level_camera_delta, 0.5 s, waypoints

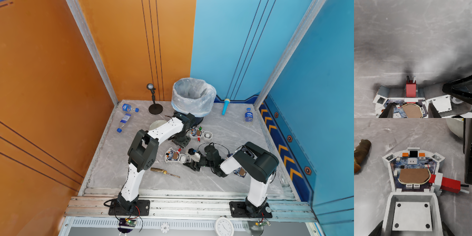R 66 847 371, -86 44 27, 30 1 95, 54. L 31 799 441, 1 100 0, 82 -1 -58, 37. Camera 865, 1 77 64, 100 -1 0

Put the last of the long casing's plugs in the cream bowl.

R507516493493501495459 L501530501501500499501
